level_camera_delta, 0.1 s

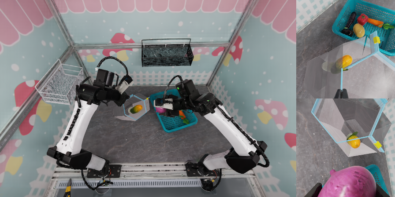R 70 539 375, -68 67 30, 1 -40 92, 64. L -115 518 433, 48 73 49, 68 4 -73, 1. Camera 876, 0 77 63, 100 0 0

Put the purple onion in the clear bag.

R426460493510494512490 L500500500500500500499
